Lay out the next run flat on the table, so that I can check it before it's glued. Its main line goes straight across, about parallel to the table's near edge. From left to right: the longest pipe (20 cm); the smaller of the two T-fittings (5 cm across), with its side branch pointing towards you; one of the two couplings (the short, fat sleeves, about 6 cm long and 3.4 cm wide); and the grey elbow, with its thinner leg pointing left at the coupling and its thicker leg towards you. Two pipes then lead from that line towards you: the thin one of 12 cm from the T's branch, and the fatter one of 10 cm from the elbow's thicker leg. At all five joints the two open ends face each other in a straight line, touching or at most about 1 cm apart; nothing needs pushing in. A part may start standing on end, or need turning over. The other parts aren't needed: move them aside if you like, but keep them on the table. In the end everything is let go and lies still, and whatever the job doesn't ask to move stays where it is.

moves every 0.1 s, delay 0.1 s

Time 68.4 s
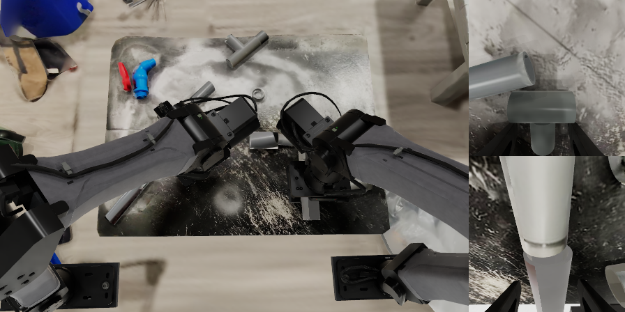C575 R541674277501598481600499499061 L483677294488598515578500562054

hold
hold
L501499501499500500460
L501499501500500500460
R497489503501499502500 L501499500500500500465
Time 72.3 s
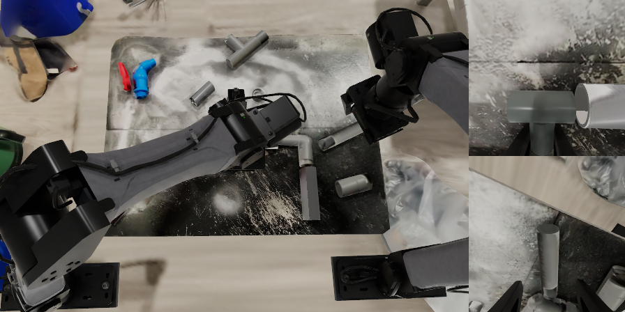C575 R564664309495600498542501409057 L503676297499598519600501503022

L502499501
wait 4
L501499501
L501498501
L501498501
L501498501
hold
L501498501
L501498501
R500501500500497500500 L501500501
R500502500500495500500 L500501501
R500507500500495500500 L500501501500500500517
R500512501500496500500 L500501501500500500517
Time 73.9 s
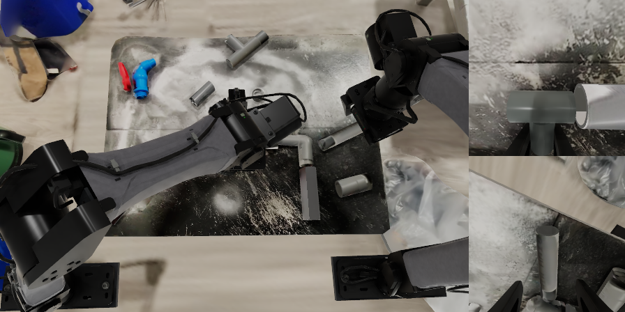C575 R564665309495600498542500409057 L504676297499598519600500503022

R500519501 L500501500500500500515
R499523503 L500500500
R499522504501500500500 L502486501501500498500
R499518506502502500500 L505472502502500496500
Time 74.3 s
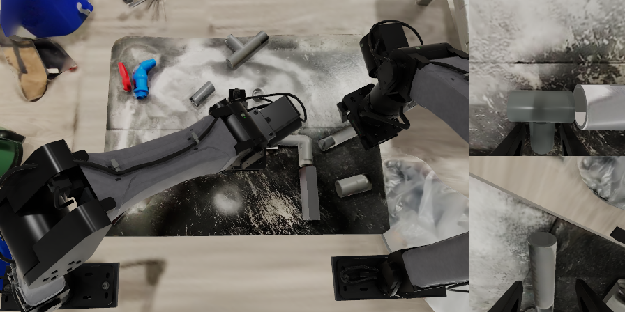C575 R564671308496600496544498410057 L504677297499598519600500503037

R499510507503502500500 L503462499502501497500
R499505506503501500500 L500454496502503497500
R499501505 L474454484499510502500
R500500503 L451454475496516505500
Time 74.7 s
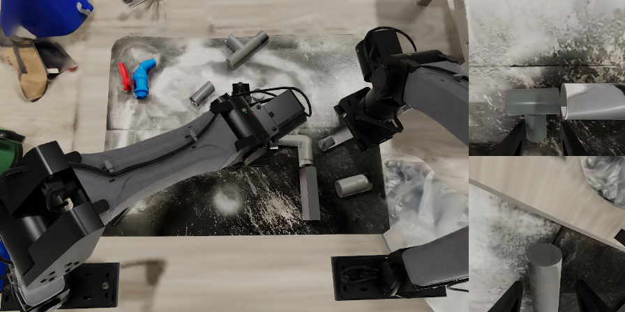C575 R564675308496600497543499410057 L506672298502598520600498501037

L429461466494523507517
L415472461492528509517
L410485460491532508509
L411493459491536507500
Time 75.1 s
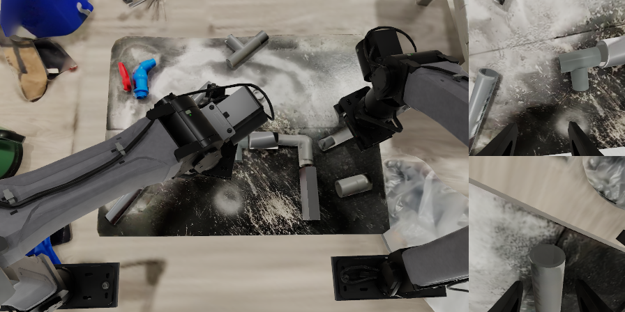C575 R564675309496600498543500410057 L487661290502599516598501481054

L415499460491536505500
L419503460491535504500
L437507469494528502500
L453510476496521500500
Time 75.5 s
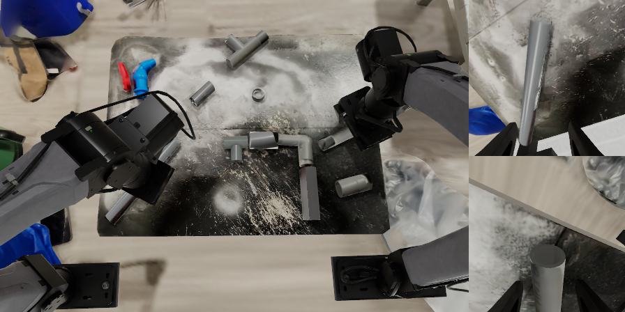C575 R564675309496600498543500410057 L461662281501600509589503454054

L473508483497515499500
L486506488498510499500
L495501493500506498500
L498499495500503498500
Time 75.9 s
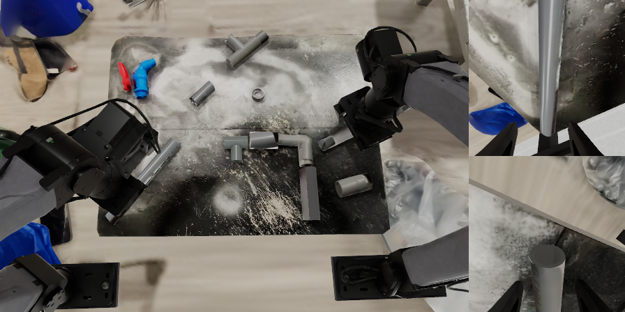C575 R564675309496600498543500410057 L451665277501600505582502442054

L498501495499501499500
L498504494497501500500
L498504495
L498504495
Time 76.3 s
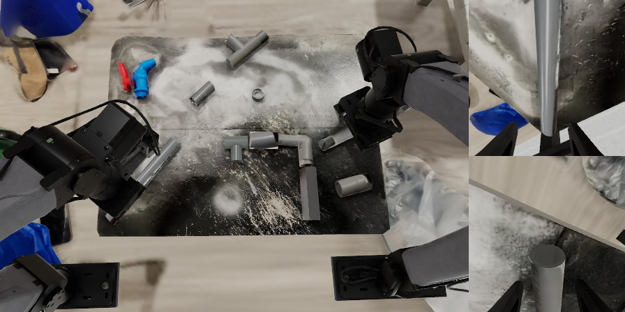C575 R564675309496600498543500410057 L451665276500600504580502440054

L498503495
L499501495
L499502495
L499502495
L499502495
L498502495
L498502495
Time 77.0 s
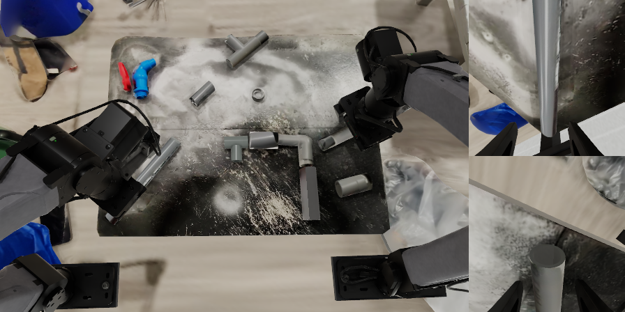C575 R564675309496600498543500410057 L451666276500600503580502440054

L499501496
L499500497
L499500497
L499500497
L499500497
L499500497
L499500498
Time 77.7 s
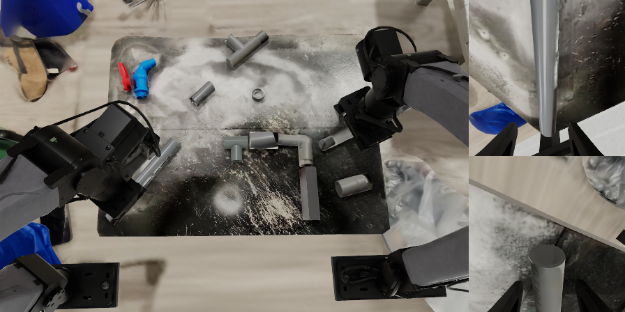C575 R564675309496600498543500410057 L451666275500600502580501440054

L499499499
hold
hold
hold
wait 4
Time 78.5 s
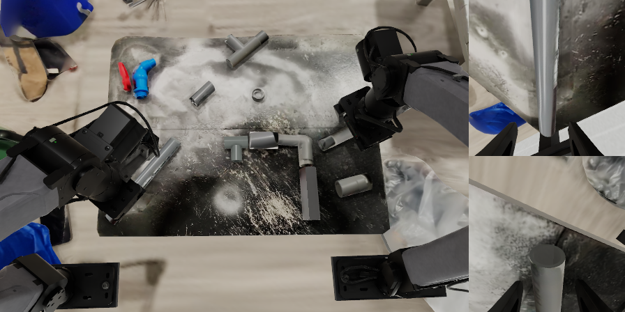C575 R564675309496600498543500410057 L451666275500600502580501440054

hold
hold
hold
R500500500500500500460 L501499498501499499500
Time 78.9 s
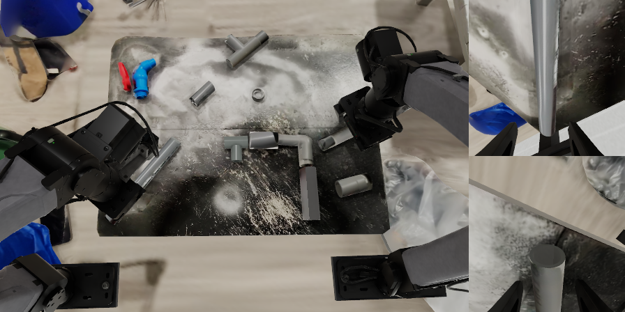C575 R564675309496600498543500410057 L451666275501600502580501440054

R500500501500500501460 L503499497502498499500
R500500500500500500461 L503506496501497499500
R499500500500500500475 L502514497499496501500
R499500500500500500476 L503523498499497501500
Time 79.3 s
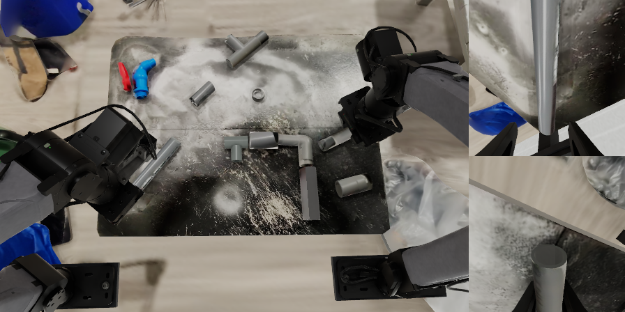C575 R564675309496600498543500410025 L450667274501600502581501441054

R500500500500500500476 L505527501
R500489504502500501490 L504526504
R499477507504500501490 L504522507
R497467505504497501490 L505515508
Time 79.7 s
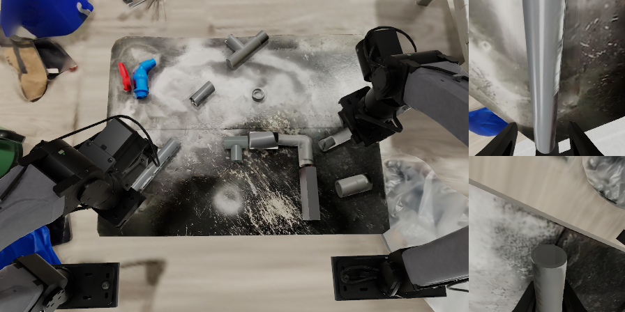C575 R564675309496600498543500410025 L449674273500600501581501442054

R495458503504493501490 L504510506
R482452491502484501490 L504506505
R470451479500474500490 L503505503
R449459466498463499490 L502505502
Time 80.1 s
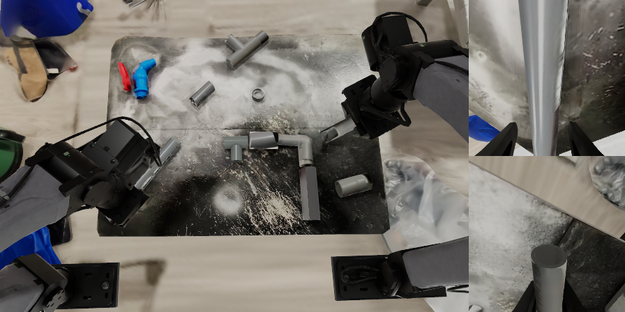C575 R561665311495600503548505413025 L450676274501600502581501442054

R437466459497457499490 L502505501
R431483454495454497490 L501505501
R430495454494453496490 L501504500
R430498456495454496490 L501504500
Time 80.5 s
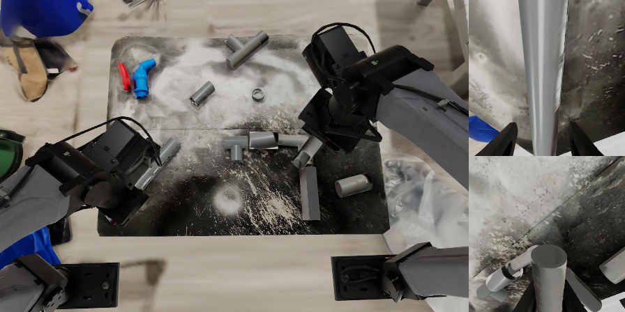C575 R540658299495600500581504442025 L450676274501600503581501442054

R430499460496455497490 L501504500
R429502465499460499490 L501504500
R428504470501464501490 L501504500
R448517474499477499490 L501504501
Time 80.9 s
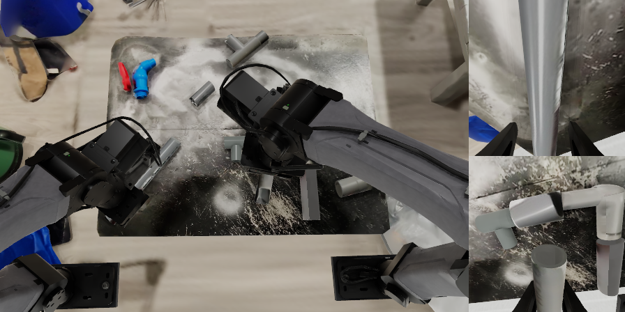C575 R516659286498600497599502485025 L450676274501600503581501442054

R465530480498489498490 L501504501
R482534490498496499490 L501504501
R489534497 L501504501
R495527504 L501504501
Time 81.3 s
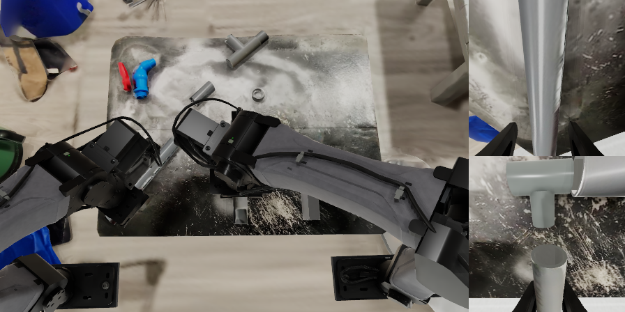C575 R506667280501600495600499500025 L450676274501600502581501442054

R496521510500499501490 L501504501
R491509514501498503490 L501502501
R488501515502498504490
R490498513502498504490
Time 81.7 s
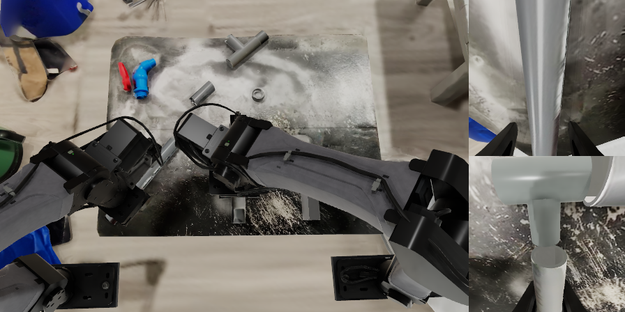C575 R506673281501600495600499500025 L450677274501600502581501442054

R490497510501498503490
R494501503500499501490
R498506497499500499490
R499506497
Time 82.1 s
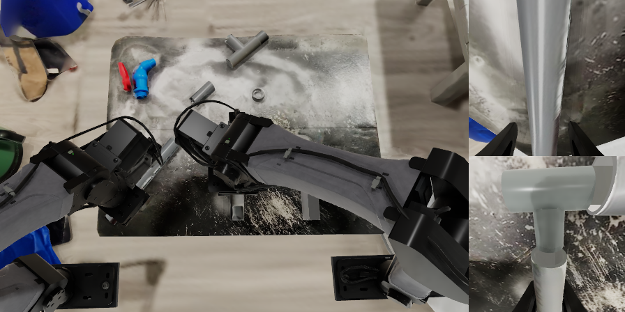C575 R505673282500600496600500500025 L450677274501600502582501442054

R499506498
R500506499
R500506498
R499505498
R500505498
R500506499
R500506499
R499505498
R500505498
R500505498
R500505498
R500505499
R499505499
R499505499
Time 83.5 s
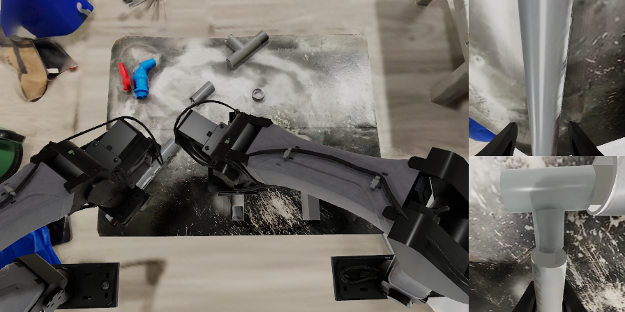C575 R505673282500600496600500500025 L450677274501600502582501443054

R499504499
R499503499
R499503499
R499503499
R499503499
R499503499
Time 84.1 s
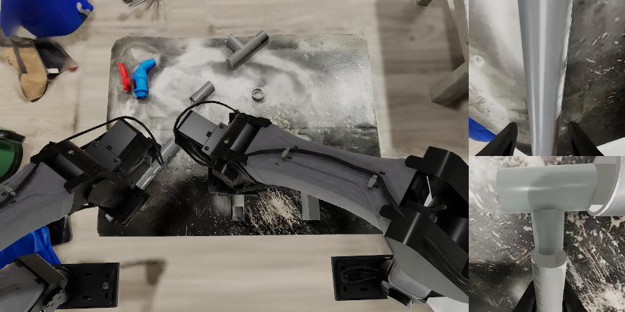C575 R505674282500600495600500500025 L450677274501600502582501443054

R499502499
hold
hold
hold
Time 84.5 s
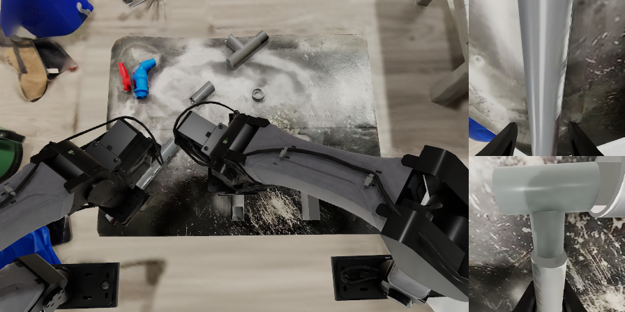C575 R505674282501600495600499500025 L450677274501600502582501443054

R499502499 L500500500500501500460
R499503500 L500500500500501500460
R499503500499500500533 L500500500500501500465
R500503499499500500533 L500500500500501500476
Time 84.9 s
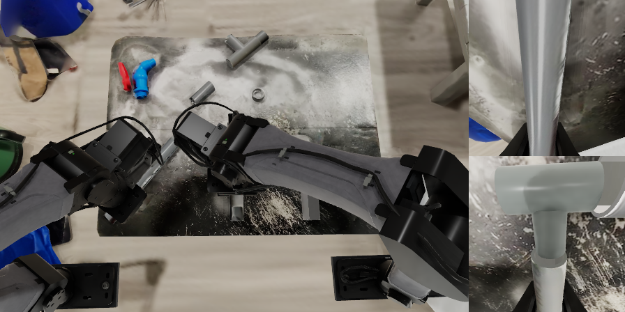C575 R505675282501600495600499500027 L450677274501600502582501443025

R500501499500500500528 L500500500500501500476
L500500500500501500476
R498487501501500502500 L503490503502502499490
R495474503502500504500 L505480506504502497490
R496461503502500504500 L505475513502514499490
R498448502502500504500 L505471519500525501490
